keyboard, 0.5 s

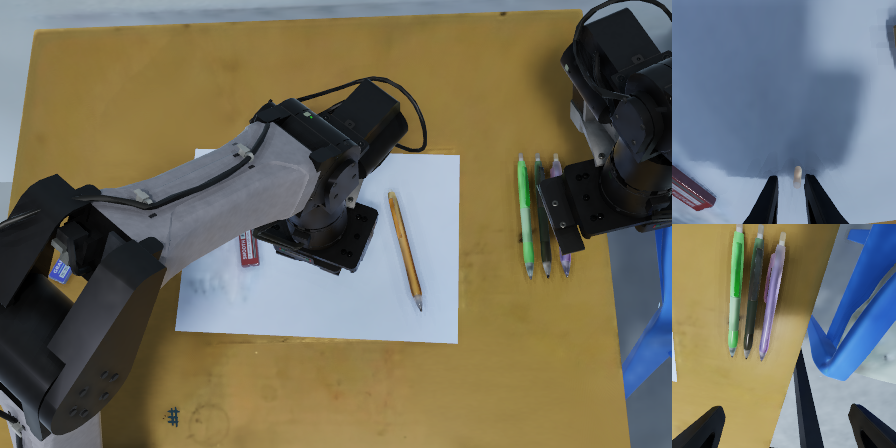R 202 769 269, 1 100 -2, 98 -1 22, 92. L -75 851 272, -2 100 -3, 93 1 -37, 21. Camera 871, -7 94 34, 100 7 0

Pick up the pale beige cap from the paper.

L> r13 s1 x1
